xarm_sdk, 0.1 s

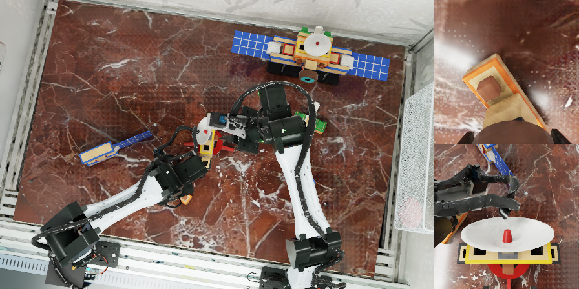R 353 -46 246, -2 70 -71, 100 2 0, 27. L 208 72 53, 0 0 -100, 52 -85 0, 51. Camera 126 -62 1361, 17 3 -98, 15 -99 0
right.set_servo_cartesian([352.7, -45.5, 245.7, -179.6, -44.5, 90.9])
right.set_gripper_position(243)
left.set_servo_cartesian([207.7, 72.4, 52.8, -179.7, 0.2, 31.6])
left.set_gripper_position(460)

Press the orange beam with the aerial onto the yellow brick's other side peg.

right.set_servo_cartesian([369.5, -91.7, 214.2, -180.9, -38.6, 87.7])
right.set_gripper_position(305)
left.set_servo_cartesian([208.4, 72.3, 82.2, -179.8, 0.1, 31.6])
left.set_gripper_position(97)
